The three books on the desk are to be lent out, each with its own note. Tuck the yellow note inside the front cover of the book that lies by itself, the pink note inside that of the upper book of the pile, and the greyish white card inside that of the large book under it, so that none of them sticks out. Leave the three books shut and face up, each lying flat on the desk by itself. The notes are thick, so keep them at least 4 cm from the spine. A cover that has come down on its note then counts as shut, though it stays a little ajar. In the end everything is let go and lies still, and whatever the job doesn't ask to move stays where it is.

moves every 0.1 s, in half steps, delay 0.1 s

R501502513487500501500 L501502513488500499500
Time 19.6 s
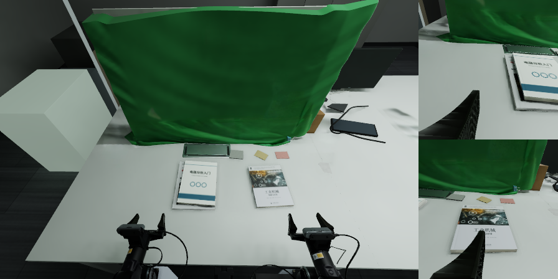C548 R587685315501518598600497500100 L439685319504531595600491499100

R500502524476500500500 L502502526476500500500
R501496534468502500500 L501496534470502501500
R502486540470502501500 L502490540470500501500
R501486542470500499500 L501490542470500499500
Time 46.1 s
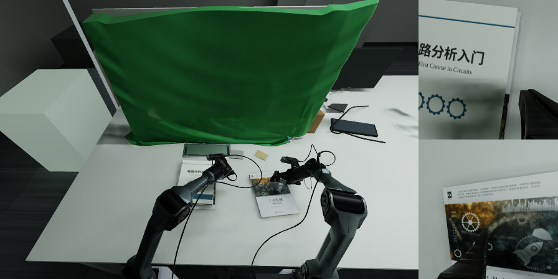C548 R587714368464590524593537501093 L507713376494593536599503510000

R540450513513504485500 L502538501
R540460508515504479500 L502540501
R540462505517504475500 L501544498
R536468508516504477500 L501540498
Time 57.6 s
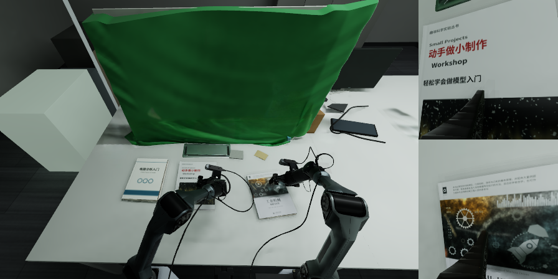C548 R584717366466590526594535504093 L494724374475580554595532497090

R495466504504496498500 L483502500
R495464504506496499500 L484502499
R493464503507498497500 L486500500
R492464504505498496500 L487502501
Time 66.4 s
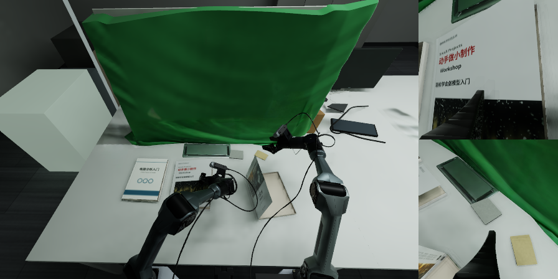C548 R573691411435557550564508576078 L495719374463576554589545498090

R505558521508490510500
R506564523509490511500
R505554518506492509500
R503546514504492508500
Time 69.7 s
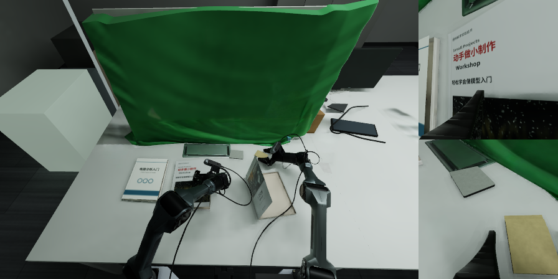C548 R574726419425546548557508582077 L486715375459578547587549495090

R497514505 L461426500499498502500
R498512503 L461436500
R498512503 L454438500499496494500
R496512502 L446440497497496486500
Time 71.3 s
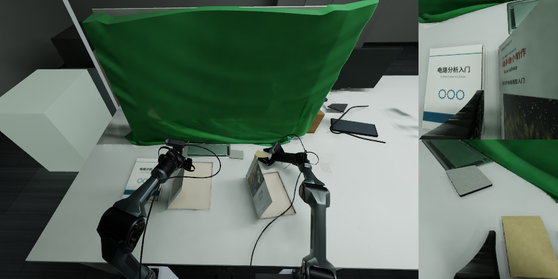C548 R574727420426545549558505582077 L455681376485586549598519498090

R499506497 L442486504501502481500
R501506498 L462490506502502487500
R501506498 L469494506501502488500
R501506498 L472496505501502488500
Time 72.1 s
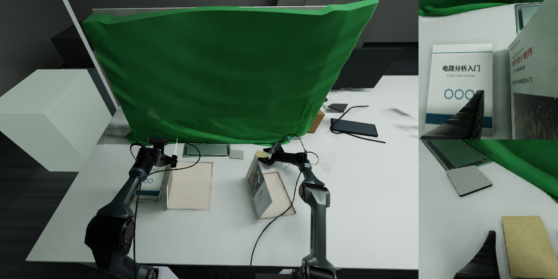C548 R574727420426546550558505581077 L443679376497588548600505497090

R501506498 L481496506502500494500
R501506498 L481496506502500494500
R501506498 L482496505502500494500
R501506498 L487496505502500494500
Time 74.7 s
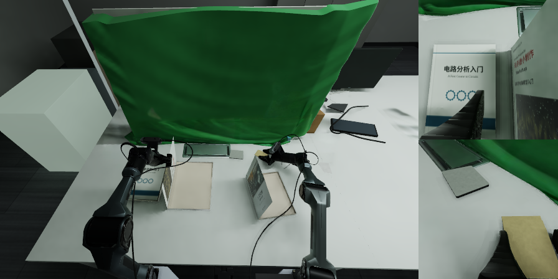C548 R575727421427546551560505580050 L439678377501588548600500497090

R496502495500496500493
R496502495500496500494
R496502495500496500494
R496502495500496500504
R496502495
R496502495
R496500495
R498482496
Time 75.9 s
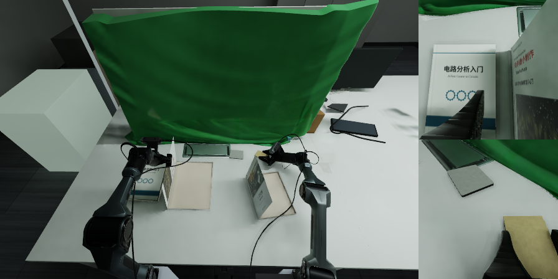C548 R574726419426548547558510581049 L439678377501588548600500497090

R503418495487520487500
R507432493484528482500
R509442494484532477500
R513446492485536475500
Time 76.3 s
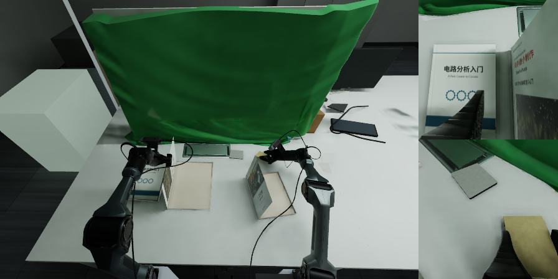C548 R574722414436562545567516572049 L439678377501588548600500497090

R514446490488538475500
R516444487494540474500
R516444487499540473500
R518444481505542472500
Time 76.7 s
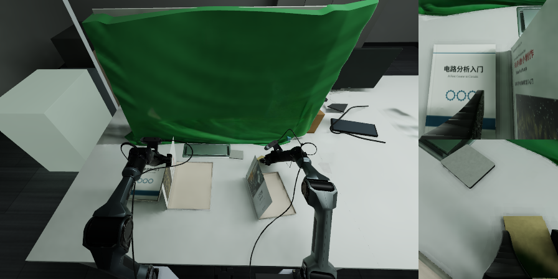C548 R575721407455578544581514557049 L439678377501588548600500497090

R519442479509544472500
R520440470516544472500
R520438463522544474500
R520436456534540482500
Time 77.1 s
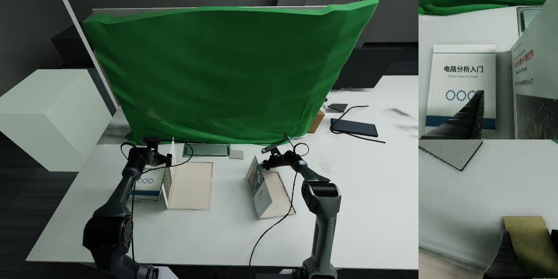C548 R577721396480585549593500537049 L439678377501588548600500497090

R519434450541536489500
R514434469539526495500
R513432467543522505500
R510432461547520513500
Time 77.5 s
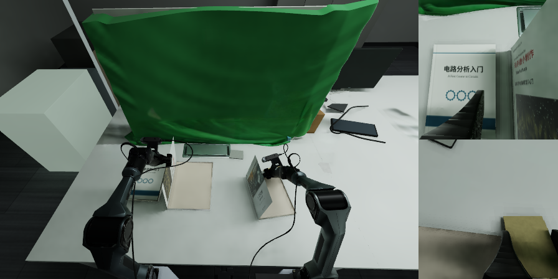C548 R580720385495580560597490522049 L439678377501588548600500497090

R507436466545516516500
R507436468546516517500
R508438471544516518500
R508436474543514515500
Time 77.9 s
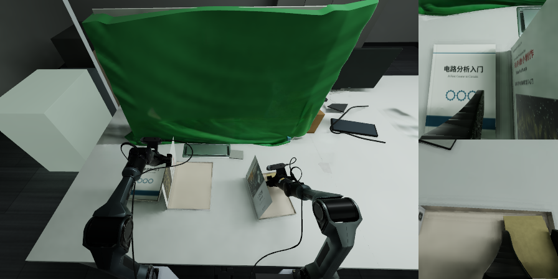C548 R581719374495570571599494512049 L439678377501588548600500497090

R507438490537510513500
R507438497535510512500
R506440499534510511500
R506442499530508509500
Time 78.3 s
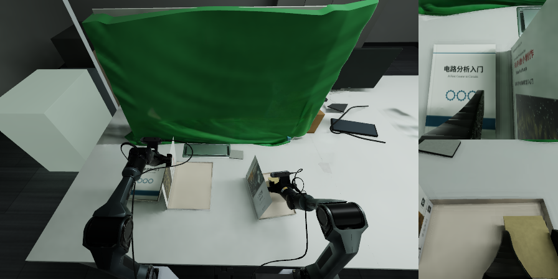C548 R581718368495563578600499508049 L439678377501588548600500497090

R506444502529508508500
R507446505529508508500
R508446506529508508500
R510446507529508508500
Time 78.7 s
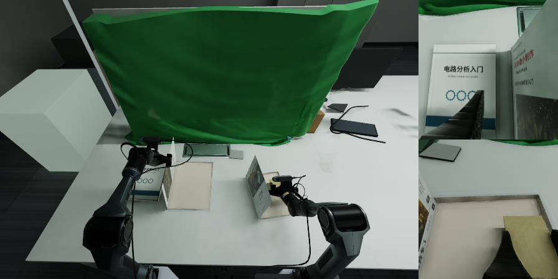C548 R581717365495558581600501506049 L439678377501588548600500497090

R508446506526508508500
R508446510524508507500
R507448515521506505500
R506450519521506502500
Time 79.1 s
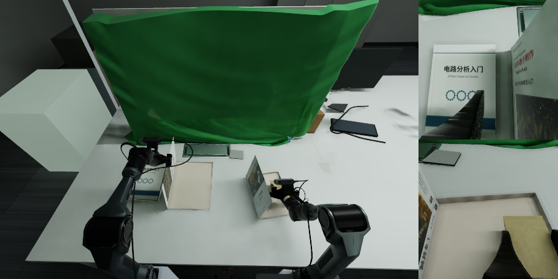C548 R581717363495555583600503504049 L439678377501588548600500497090

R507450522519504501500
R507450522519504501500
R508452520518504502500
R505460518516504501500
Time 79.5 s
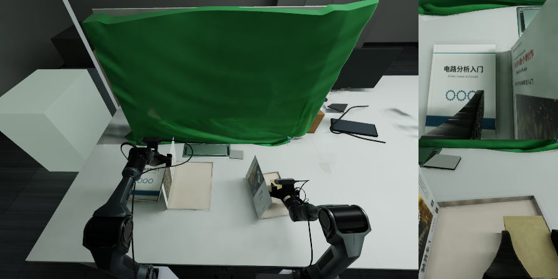C548 R581714364495552585600504504049 L439678377501588548600500497090

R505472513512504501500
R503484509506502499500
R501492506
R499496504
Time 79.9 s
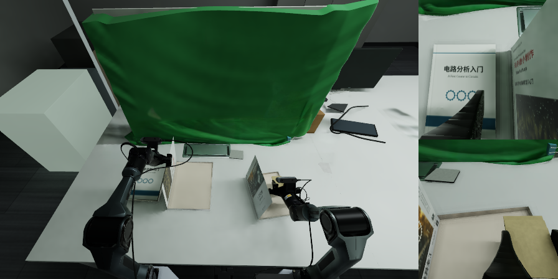C548 R582711366496548588600504502049 L439678377501588548600500497090

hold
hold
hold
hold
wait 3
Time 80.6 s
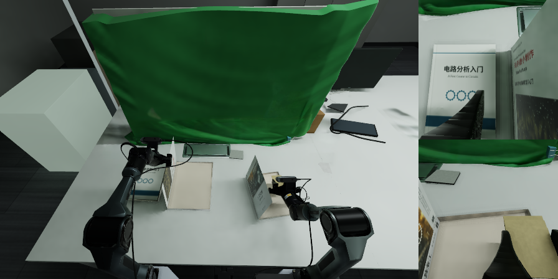C548 R582710366496548588600504502049 L439678377501588548600500497090

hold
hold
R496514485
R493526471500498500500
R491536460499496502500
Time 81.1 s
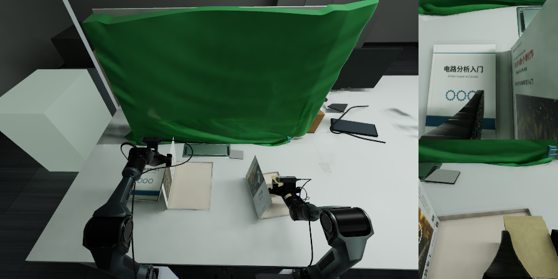C548 R582711365496547588600504502049 L439678377501588548600500497090

R491544453
R485548465499494502500
R479554478502492501500
R483550489501494503500
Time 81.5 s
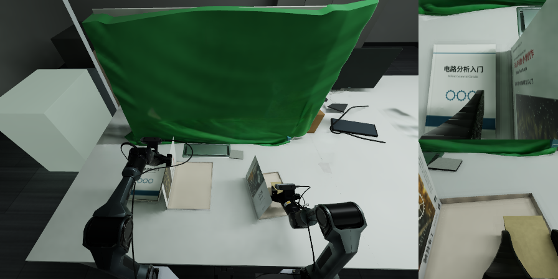C548 R581718360495548588600503504049 L439678377501588548600500497090

R490544490
R494534491
R494526491
R494516491
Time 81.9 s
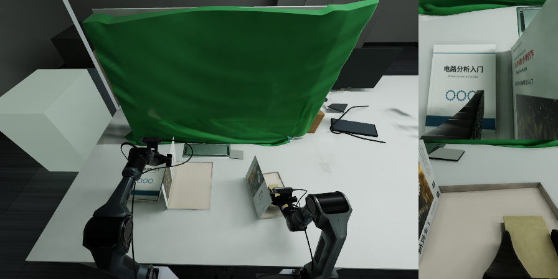C548 R580723360494547588600503505049 L439678377501588548600500497090

R494514491
R495514489497498501520
R495514489496498502520
R495512489497498501511
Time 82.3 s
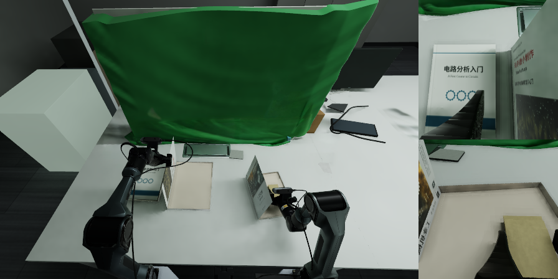C548 R580724360494546588600503505067 L439678377501588548600500497090

R495512489
R495510489
R497510491
R497502493
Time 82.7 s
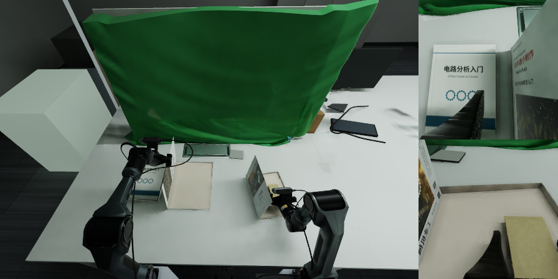C548 R579724360493546589600503506068 L439678377501588548600500497090

R499496494
R502476494
R505458496497502501500
R519430501500506500500
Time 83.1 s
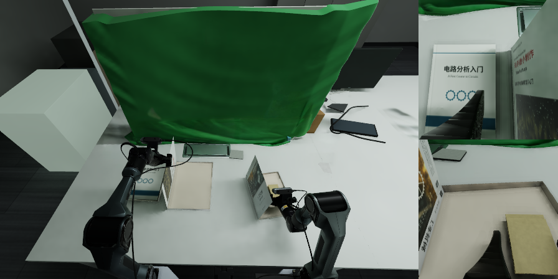C548 R579722358492548587600504506068 L439678377501588548600500497090

R532408507502510501500
R530382509511510502500
R518364510518508505500
R502352511524504507505
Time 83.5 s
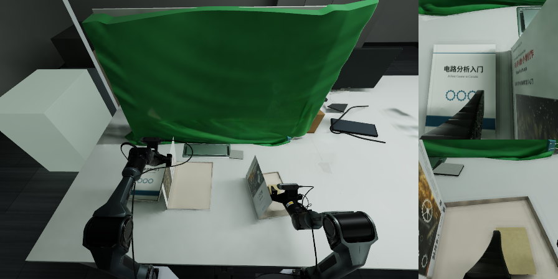C548 R582706358495546589600505503068 L439678377501588548600500497090

R493346510524502507505
R481348506520498509506
R469350503517494511500
R448360498505488513506
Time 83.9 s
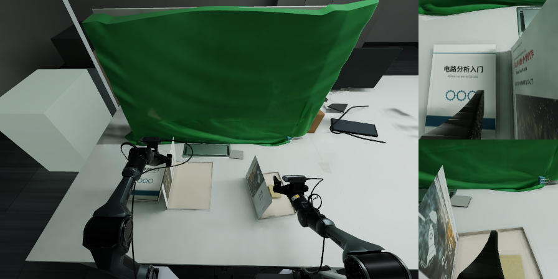C548 R579684360492535593599508506075 L439678377501588548600500497090

R433368495497484512505
R416398491481480506507
R410422487471478504505
R415458486462482498506
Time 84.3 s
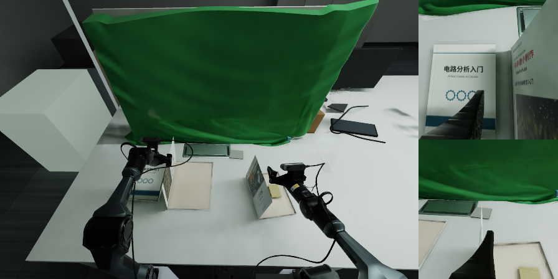C548 R565667359479543588598514516083 L439678377501588548600500497090

R425480485459486496500
R439504490456492490505
R450518492456496487500
R464526492456502482500
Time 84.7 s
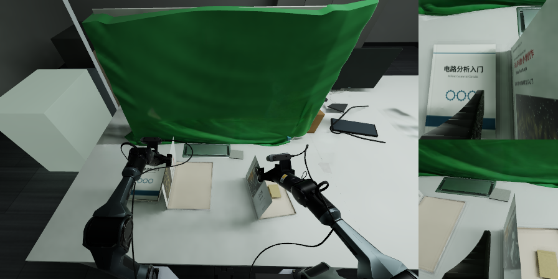C548 R553668356476564573597514520090 L439678377501588548600500497090

R473530494459506482500
R486532495461510478500
R495534497463514477500
R502540497477512484500
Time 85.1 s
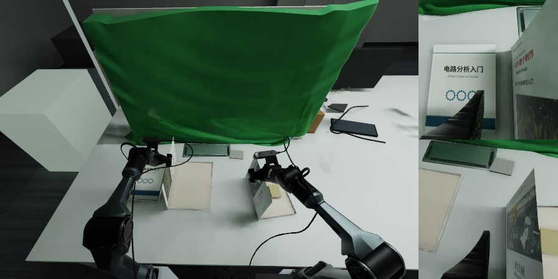C548 R549675355487582555599506515090 L439678377501588548600500497090

R504544498490508493500
R502546501
R499550504
R532524510
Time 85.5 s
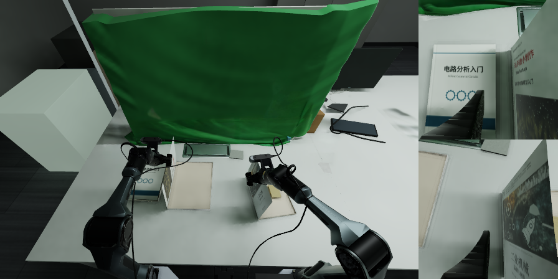C548 R550685354493586550599502511090 L439678377501588548600500497090

R566496516503500502500
R595484521502500501500
R600480520501500503500
R600492517
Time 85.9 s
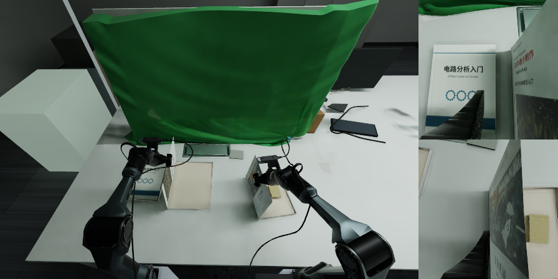C548 R563687356494587548599501510090 L439678377501588548600500497090

R598502516501498503500
R594514516501498503500
R591524519
R586540520499498497500
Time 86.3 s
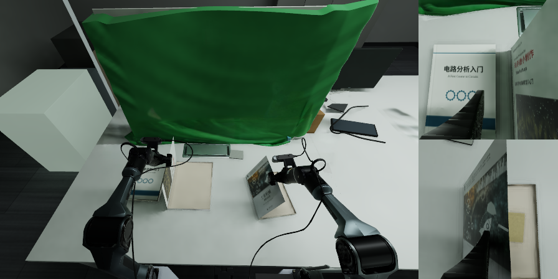C548 R579690358493588546599503511090 L439678377501588548600500497090

R584550519501498491500
R575558518502500487500
R571566517502500482500
R561572517504500481500
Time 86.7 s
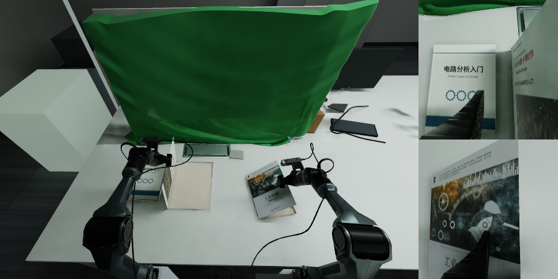C548 R591702359497590544599497511090 L439678377501588548600500497090

R555578516507500478500
R541572514509500484500
R530562513508502491500
R520548514507504497500
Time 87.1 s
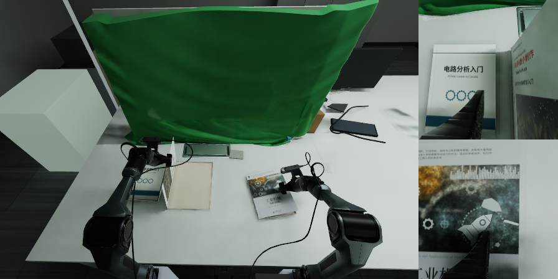C548 R598716360505590544598488513090 L439678377501588548600500497090

R514540512506504499500
R512520511506504499500
R511518502
R500500500500500500500
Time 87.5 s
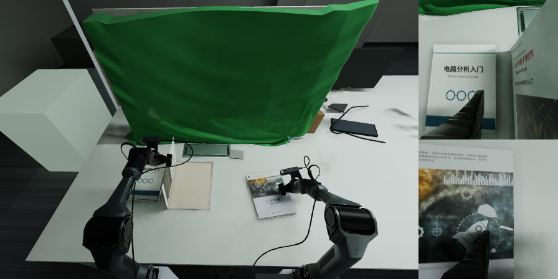C548 R599719362506588547598487512090 L439678377501588548600500497090

R500500500
hold
hold
R501472498
R501442498
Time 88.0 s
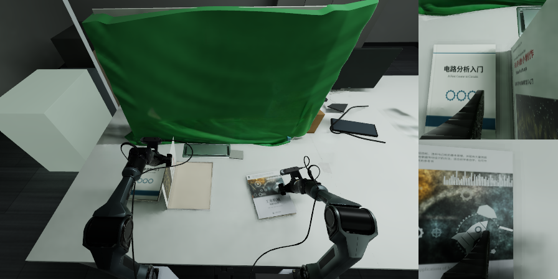C548 R599719362506588547598486512090 L439678377501588548600500497090

R500416500
R503394507
R470422540506502502500
R436456565502504504500
